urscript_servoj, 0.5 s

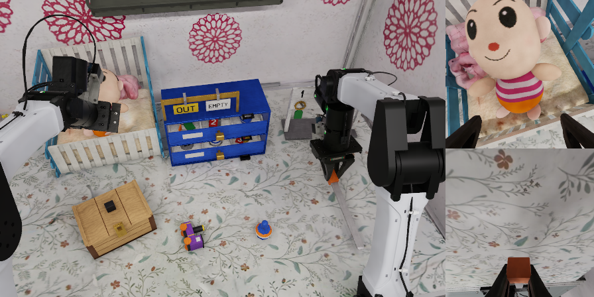R joints -6 119 94 -80 4 -5, 333 -352 65, -24 -4 -97, 0 -100 4, 22. L joints -12 118 98 -29 -6 5, 544 197 155, 68 -5 -73, -22 -97 -14, 91. Camera -119 2 745, 65 -12 -76, -18 -98 0
servoj([-0.1048, 2.0797, 1.6483, -1.3889, 0.0712, -0.0899]) # right
rq_move(194) # right
servoj([-0.2114, 2.0553, 1.7169, -0.5051, -0.0994, 0.0843]) # left
rq_move(2) # left

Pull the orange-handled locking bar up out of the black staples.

servoj([-0.1081, 2.1155, 1.6112, -1.4024, 0.0448, -0.1004]) # right
rq_move(229) # right
rq_move(1) # left
